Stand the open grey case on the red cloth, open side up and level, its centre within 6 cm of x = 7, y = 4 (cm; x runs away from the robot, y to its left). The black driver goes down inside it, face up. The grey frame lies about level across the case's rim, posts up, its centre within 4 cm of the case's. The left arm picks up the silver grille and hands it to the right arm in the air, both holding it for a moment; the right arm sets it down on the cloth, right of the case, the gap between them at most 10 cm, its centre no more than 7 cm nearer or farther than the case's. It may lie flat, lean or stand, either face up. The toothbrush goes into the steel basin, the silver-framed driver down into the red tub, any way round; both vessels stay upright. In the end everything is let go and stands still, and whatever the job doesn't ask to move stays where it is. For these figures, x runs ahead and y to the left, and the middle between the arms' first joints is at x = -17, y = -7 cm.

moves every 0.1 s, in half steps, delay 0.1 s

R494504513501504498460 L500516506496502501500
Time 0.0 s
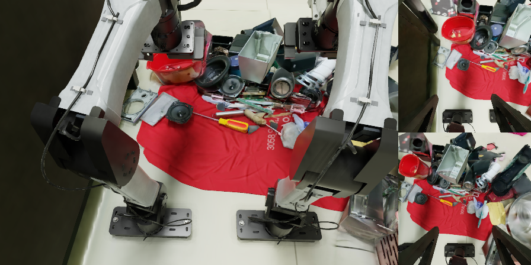C553 R557600376500587549600501498092 L483603378501589545600500496092

R487508525501506496460 L497534514491504501500
R473518554500516494468 L496568530480510502500
R466526573501524492487 L493592540473514503500
R455538599500536487494 L493624551465522505500
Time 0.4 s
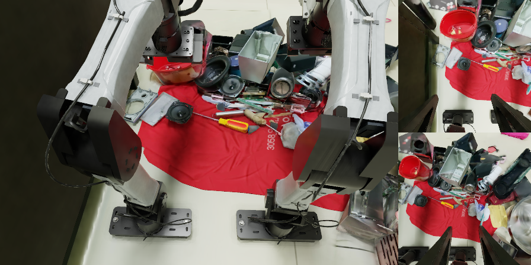C553 R552602381502587549600499498044 L482610381501592540600501496092

R453542611501546485500 L494640555458526504500
R451542623502552482500 L494642549461526503500
R454528632509556480500 L496636541466526501500
R455516637516558478500 L500622530481520500500
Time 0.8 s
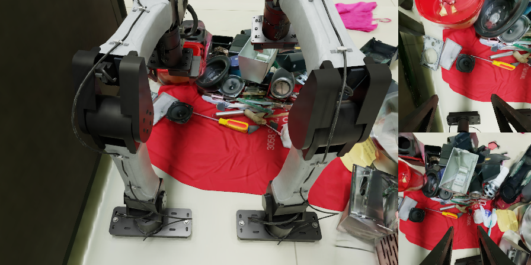C553 R541613399516589542598490485042 L480634390500598518599502487092

R457516635520556479500 L502614526492514499500
R469526618519548481500 L502600513494508498500
R480532607518540485500 L500590506494504498500
R492530584516528491500 L499568504
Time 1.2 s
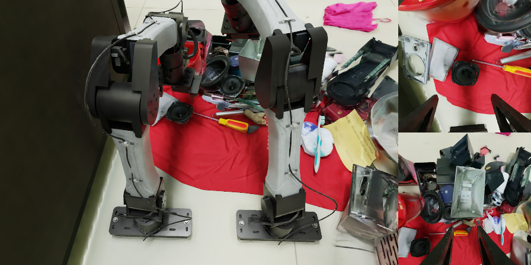C553 R532621420534586538591480464042 L480653395501599513598501481092

R497528571517518495500 L499550502
R501518551514510496500 L497526501
R503510541513506498500 L497512501
R503498529511506500500 L497506501
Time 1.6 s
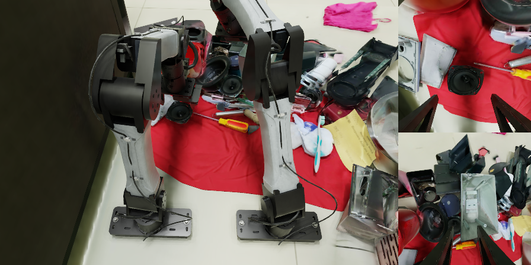C553 R531629430539584538588478457042 L480660395502599511598501481092

R504492518509504499500 L499504502
R503492516507504498500 L499504502
R504490514507504498500 L499504502
R504490514507504498500 L499504502
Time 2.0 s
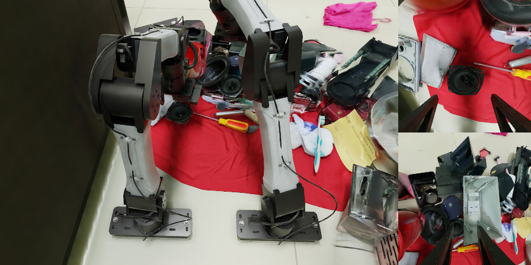C553 R530630431539584539588479457042 L480661395502599511598501481092

R504490514507504498500 L499504502
R504490514507504498500 L499504502
R503492510507504498500
R504494508505504498500
R502494507
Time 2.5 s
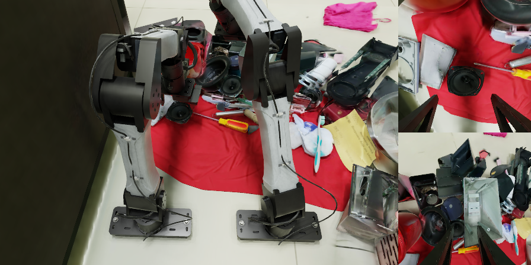C553 R530629432540583539587479456042 L480661395502599511598500480092

R502494507
R502494507
R502494507
R502494507
R502494507
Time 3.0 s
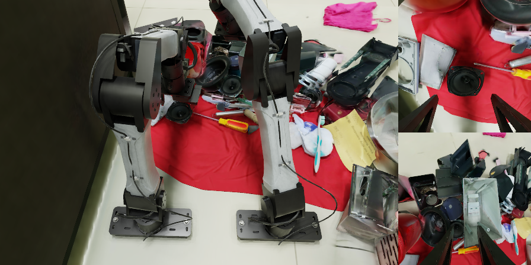C553 R531629432540583540587479455042 L480661395502599511598500480092

R502494505
R503496503
hold
hold
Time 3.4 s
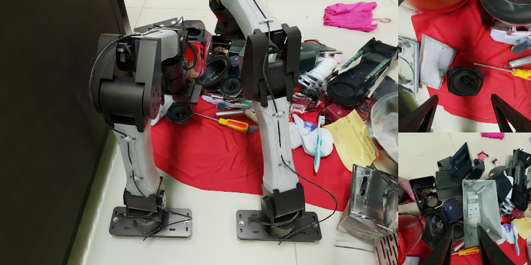C553 R531628433541582540587479454042 L480661395502599511598500480092

hold
R506516508502498505500 L499510502500510500500
R511532517506498508500 L501520503500518500500
R519548511499498508500 L503528503499528502500
R524540504497496509500 L504532501499534502500
R519526507499494508500 L505534504500526500500
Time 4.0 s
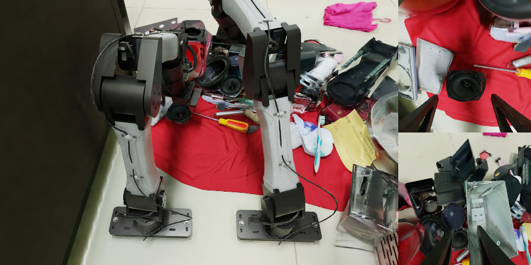C553 R533636437540581542586483452042 L480665396503599512596500472092

R515524505497492508500 L504538501498516499500
R511522504498492506500 L504536501498508499500
R511524504496494505500 L503532499
R507518498495494502500 L503518499
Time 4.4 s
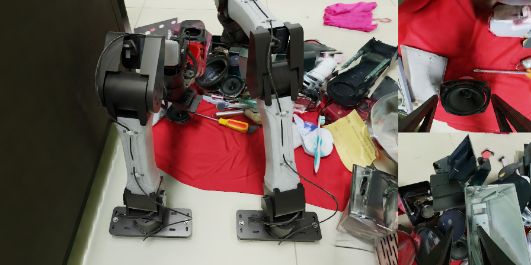C553 R536640440538582543586485452042 L481671397504599511593500464092

R504512495495494502500 L503508499
R500512494495494502500
R498512493495494502500
R499512491495494502500
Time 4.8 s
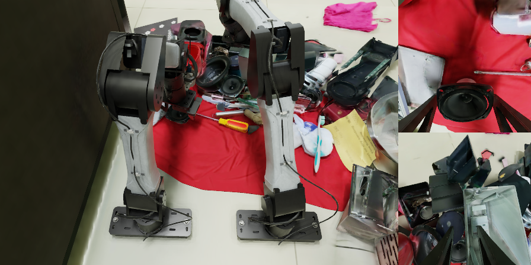C553 R536640440538581544587485452042 L481673397504599511593500464092

R499514491495494502500
R499512491494494504500
R499508491495494502500
R499508491495494502500
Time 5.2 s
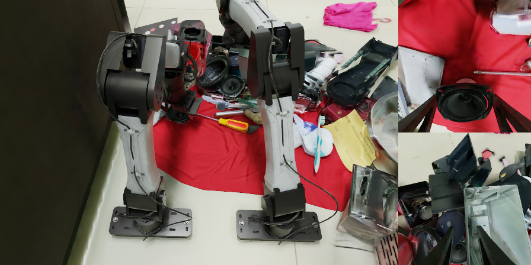C553 R536641440538582544587485453042 L481673397504599511593500464092

R501506492497496503500
R501506492497496503500
R501508492495496502500
R501506492495496502500
R501506492497496503500
R501506492497496503500
R499506491495496502500
R499506491495496502500
R501504492497496503500
R501504492497494503500
R501504492495494502500
R501504492495496502500
R501504492497496503500
R501504492497496503500
R501504492497496503500
R501504492497496503500
R501504492497496503500
R501504492497496503500
R500498494497496503500
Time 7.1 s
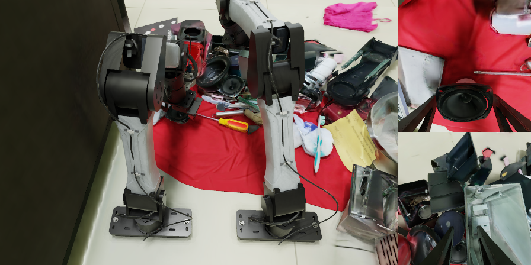C553 R536643440538582543587485453042 L481673397504599511593500464092

R499492496
R499488497
R499488497
R499488497
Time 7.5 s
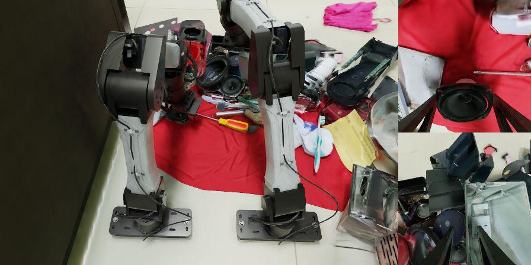C553 R536644440537583542588485454042 L481673397504599511593500464092

R499488497502498501460 L500498500500500500471
R499488497502498501460 L500498500500500500471
R499488497502500501483 L500498500500500500485
R494494498 L500498500500500500485
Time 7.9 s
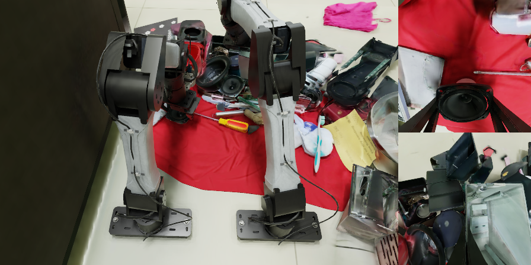C553 R537643440537583542588484455003 L481673397504599511593500464079

R496494499 L500498500500500500485
R496494499
R496494499
R496494499
R496494499 L500480500
R496494499 L500460500
R496478494 L499430508
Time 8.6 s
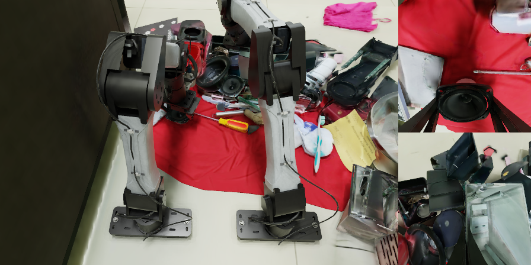C553 R537643440537583542588484455003 L481672396504600508593499464079

R496460492 L499402521509500499490
R496426488 L492386529515492499490
R494396494509500503498 L485378531518482498490
R489390477514488503498 L472380531517468500490
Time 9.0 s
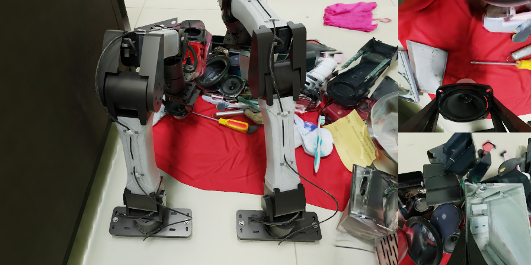C553 R537639436536585538588482456003 L480662395503600504593498464079

R484402456515476501498 L464384532515458499490
R475434409511450500498 L460390529515454501490
R463458375509428499498 L459396528515454501490
R453482348504410495498 L464416524512462502490
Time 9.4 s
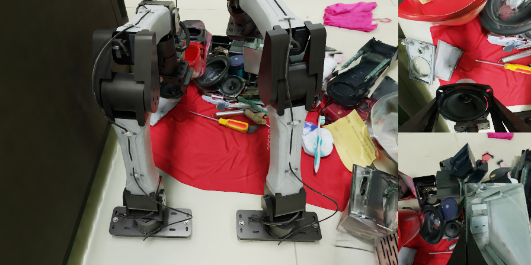C553 R536627427528583548593488466003 L476647399503600507598498480079

R448492346502402494498 L470434519511468504490
R443500349501398492498 L478462514508478503490
R437504351503396492498 L484478509505484504490
R424512359504392495498 L487488506503490503490
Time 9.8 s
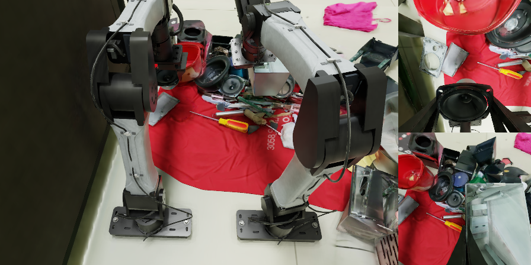C553 R531625399505582557599488509003 L473638401503599510600498493079

R414518364506390496498 L487488506505492504490
R392538380506388496498 L487488506505494504490
R377556391505388498498 L488488504505494504490
R368570405503392497498 L488488504505494504490
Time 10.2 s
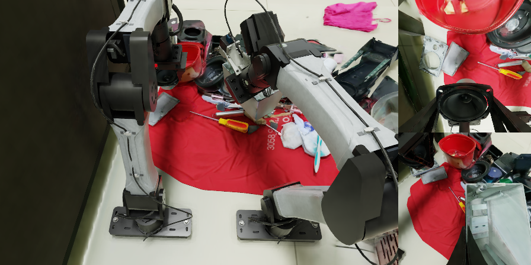C553 R518629377476580554581486557003 L473638400503599510600498494079

R365574413504396499498 L488488504505494504490
R370572417504404499498 L488488504505494504490
R378570419504408499498 L488490504503494503490
R397570430503420499498 L490490505503494503490
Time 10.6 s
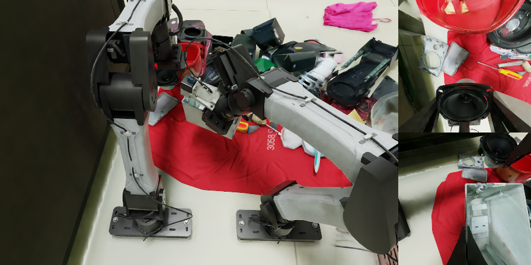C553 R498640363452579537542484590003 L473638400502599510600498495079

R415572439501430498498 L494490504503496503490
R447576456500454500498 L496490505
R467578472500472500498 L496490505
R486570480498484499498 L497490503
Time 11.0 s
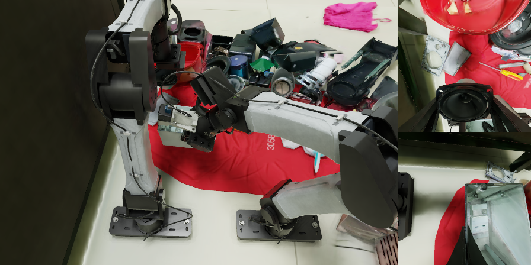C553 R485651356442579522513482597003 L472638401501599510600499496079

R493560485496490499498 L497492503
R494544487496492499498 L497494501
R494538487496492499498 L497494501
R491526488498492499498 L497494501
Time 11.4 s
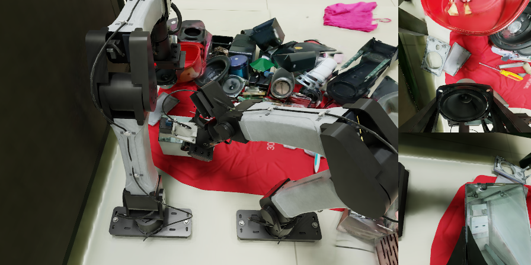C553 R485660355442579521511482598003 L472638401501599511600499496079

R491518488498492499498 L497492501
R491510490498492499498 L497494501
R493508491497494501498 L497494503
R493508491497494501498 L499494504
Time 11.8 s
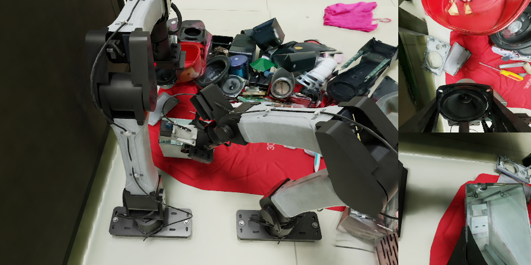C553 R485662355443579520510482598003 L472638401501599510600499496079

R493508491497492501498 L499494502
R493508491497492501498 L499494502
R493508491497494501498 L499494502
R492508493498494499498 L499494502
R494508494498494499498 L499494502
R494508494498494499498 L499494502
R492508493500494500498 L499494502
R492508493500494500498 L499496502
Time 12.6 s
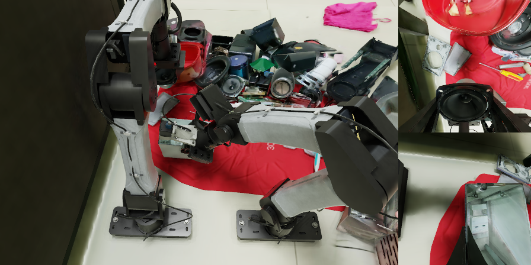C553 R485662355442579520510482598003 L472637401501599511600499497079

R494508494498494499498
R494508494
R494508494
R494508494
R494508494
R494508494
R494504494
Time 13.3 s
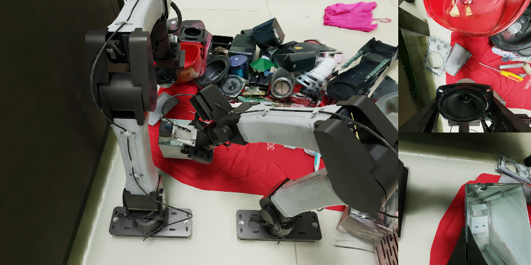C553 R485662354443580519509483598003 L472637401501599511600500497079

R493500495
R494500498
R496500499
R496498499
R496498499
R496498499501498503533
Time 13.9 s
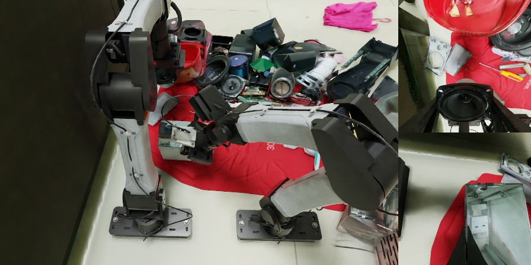C553 R485663354443580518508483598003 L472637401501599511600500497079

R496498499501498503533
R499500497499498502521
R499502496
hold
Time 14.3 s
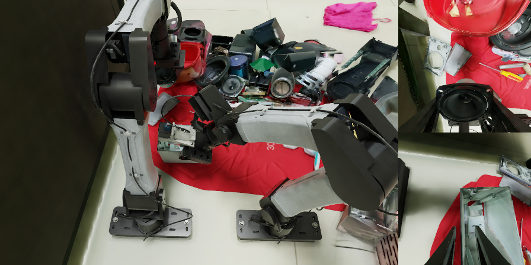C553 R484662354442579518507483598035 L472637401501599511600500497079

hold
R511488493
R522474491
R538446488
R547422493
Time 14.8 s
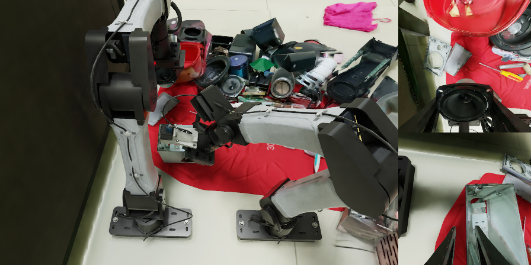C553 R487662351444581515506485599035 L472637401501599511600500497079

R549406500508502507500
R549400506509502510500
R569416514502526505500
R586430521493548502500
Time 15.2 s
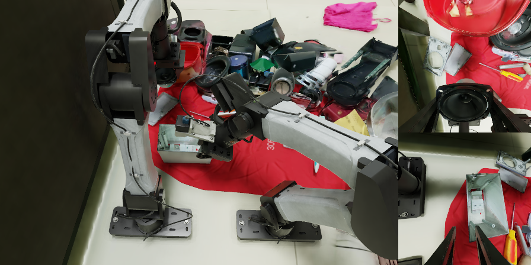C553 R498651349445582516510487599035 L472637401501599511600500497079

R608438529485570499500 L505500485
R624442535482586498500 L513502469496502501490
R635452532480592495500 L524506436491502501490
R641462526479596493500 L537510407489504500490
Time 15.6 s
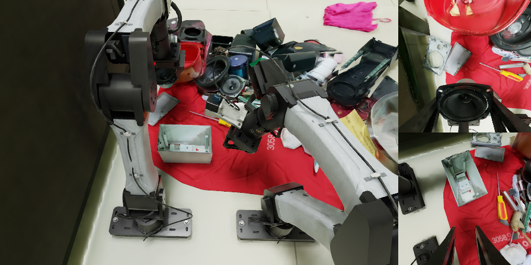C553 R517643351455586526546498589035 L472637400500599511600500497079

R647480517478596490500 L543510390487506500490
R650490508477596488500 L545512384485504501490
R651506498473594486500 L541518387483504500490
R654516490470594488500 L541526389483502500490
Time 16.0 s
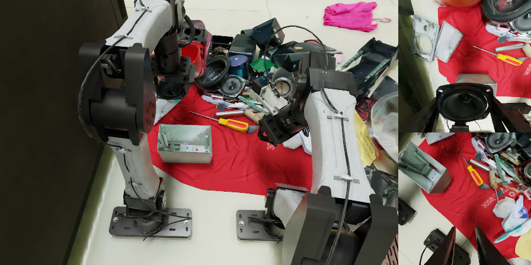C553 R540641353474591533585505553035 L480637384500600505600500493079

R656520483469596487500 L532534403487500500490
R656522478469596487500 L526540414492498499490
R635528483471588486500 L517538432494496500490
R617536488474582484500 L513534450
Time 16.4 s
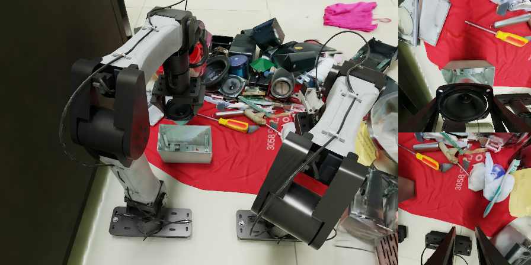C553 R564647351491597525600508505035 L485641369499600499600501490079

R584546491481556487500 L509526469
R562558492486536491500 L503520478
R532560486489520496500 L501514485
R514554484489514500500 L500514487
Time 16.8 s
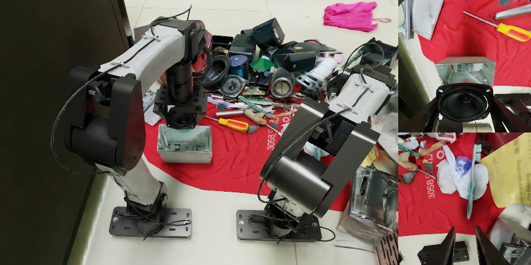C553 R577654353503598520598502480035 L486643365499600499600501492079

R510532484492510499500 L502512488
R507518486492510499500 L502512488
R507510486492508497500 L502514488
R507510486494508498500 L502512488
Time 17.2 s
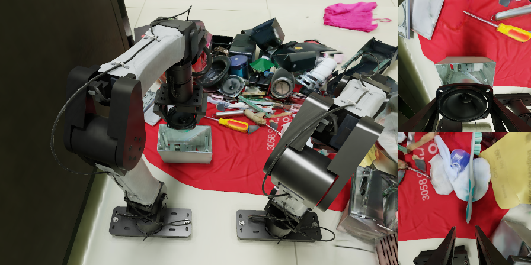C553 R577658353502598518598502478035 L486643365499600499600501493079

R507508486494508498500 L500512487
R507508486494508498500 L502512488
R506506487494508498500 L502512488
R506506487494508498500 L502512488
R506506487494508498500 L502512488
R507506486494508498500 L502512488
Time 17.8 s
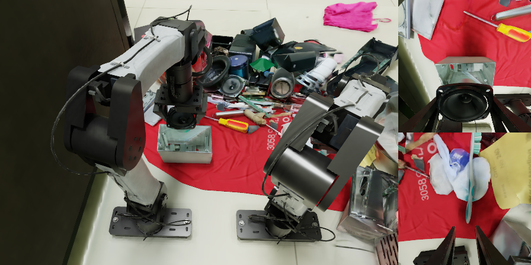C553 R577659353502598518598502478035 L486643365499600499600501493079

R507506486494508498500 L502512488
R506506487494506498500 L501508492
R506506489494506498500 L501504496
R505506491496506499500
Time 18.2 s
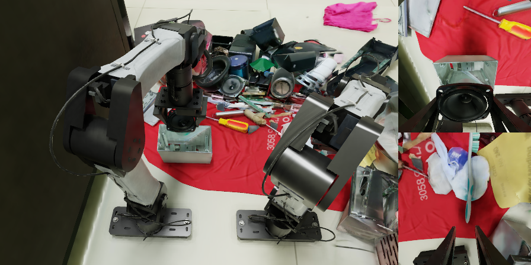C553 R577659352503598517597501477035 L486644364498600498600501492079

R505506491496506501500
R503506491496504501500
R503504491496504501500
R503504491
R503504491
R503504491
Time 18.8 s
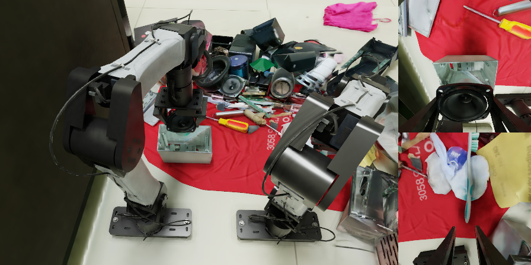C553 R578659352503598517597501477035 L486644364498600498600501492079

R503504491
R503504492
R502504494
R499502496
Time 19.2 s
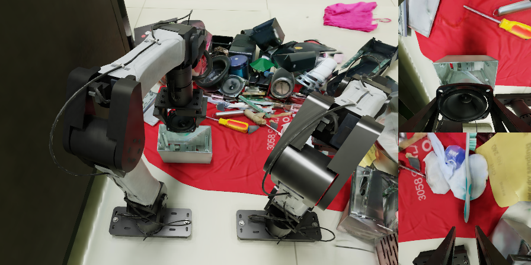C553 R578659352503599517597501476035 L486644364498600498600501492079

R499502496
R499502496
R502518501 L503512497501498498490
R505536504498504499500 L506524496500496500490
R506552506 L506534494
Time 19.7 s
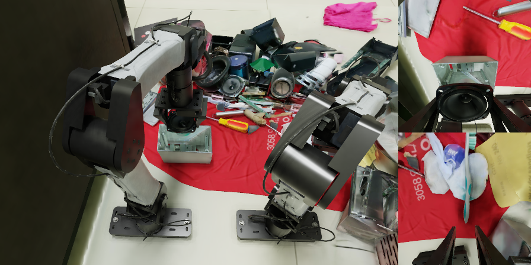C553 R578661352504599516597501475035 L486646364499600499600501493079

R504556506 L508540494498494499490
R502552505 L504546495
R501548504 L502550494
R501542504 L500552494
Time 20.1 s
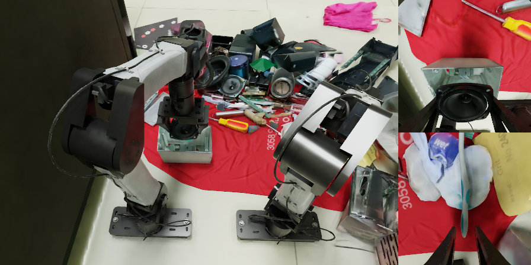C553 R580670353504599516597500474035 L487653363500600499600500494079

R499538504 L499552496
R497524501 L499552496
R496510501 L498554495495500502490
R497502503 L498550493492500504490
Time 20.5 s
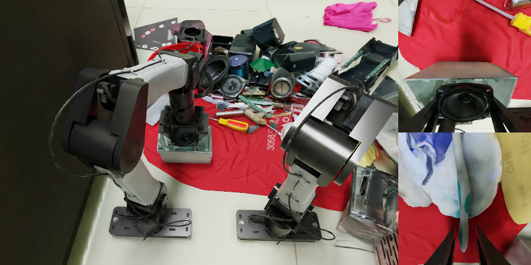C553 R580675353504599515596501473035 L487660364501600501600500495079

R499502504 L497542490492500504490
R499502504 L498534495494500504490
R499502504 L499532496495500502490
R499502504 L499524496495500502490
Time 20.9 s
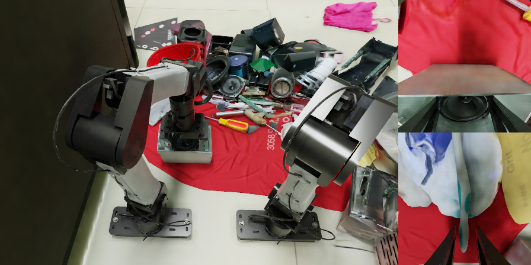C553 R580675353504599515596501473035 L487666363500600501600500495079

R499502504 L498518495494500504490
L497512497495500502490
L499510497
L497510497
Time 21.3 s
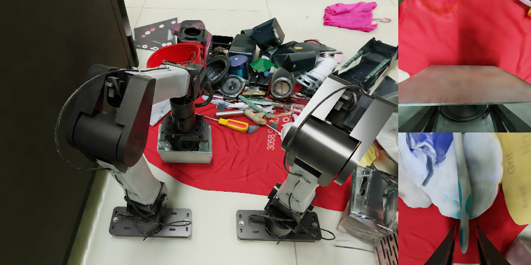C553 R580675354504599515596500473035 L487667363500600500600500495079

L497510497495500502490
L497510497
L497510497
L497510497
L497510497
L499506497
L498504499
